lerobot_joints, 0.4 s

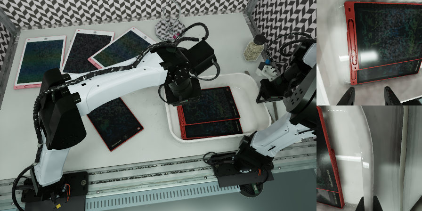R joints -39 90 57 -63 -11 -39, 198 -420 62, 2 22 -97, -1 -97 -22, 7. L joints -66 122 113 -63 2 -67, 193 -139 129, 7 -27 -96, 0 -96 27, 34. Camera -109 -5 704, 46 -6 -89, -13 -99 0
{"right_j1.pos": -38.7, "right_j2.pos": 89.7, "right_j3.pos": 56.7, "right_j4.pos": -63.4, "right_j5.pos": -10.7, "right_j6.pos": -38.6, "right_grip.pos": 8, "left_j1.pos": -65.9, "left_j2.pos": 122.3, "left_j3.pos": 112.7, "left_j4.pos": -63.0, "left_j5.pos": 1.7, "left_j6.pos": -66.6, "left_grip.pos": 37}

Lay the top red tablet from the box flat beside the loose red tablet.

{"right_j1.pos": -38.6, "right_j2.pos": 90.3, "right_j3.pos": 54.8, "right_j4.pos": -64.5, "right_j5.pos": -9.0, "right_j6.pos": -38.4, "right_grip.pos": 0, "left_j1.pos": -66.5, "left_j2.pos": 123.7, "left_j3.pos": 113.2, "left_j4.pos": -65.1, "left_j5.pos": 1.0, "left_j6.pos": -68.0, "left_grip.pos": 37}
